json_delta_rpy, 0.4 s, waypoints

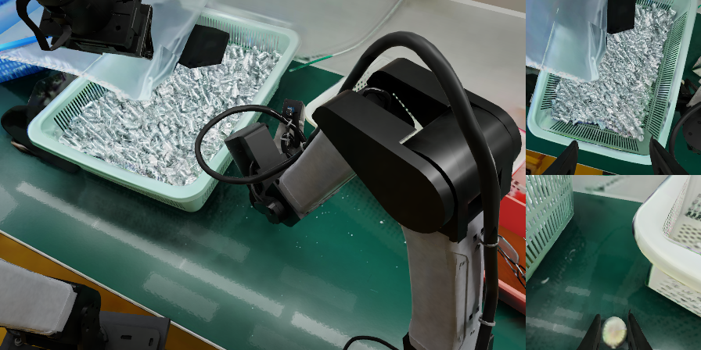R 369 -35 19, 85 -18 -49, -17 -98 6, 22. L 310 196 275, 45 -5 -89, -9 -100 1, 62. Camera -105 -29 611, 57 6 -82, 10 -99 0

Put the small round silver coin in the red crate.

{"right": {"position": {"x": -64.8, "y": -11.0, "z": 99.9}, "rotation": {"roll": 4.3, "pitch": -4.9, "yaw": -3.4}, "grip": 0.00}, "left": {"position": {"x": -0.2, "y": 0.0, "z": -0.3}, "rotation": {"roll": 0.1, "pitch": 0.1, "yaw": 0.1}}}
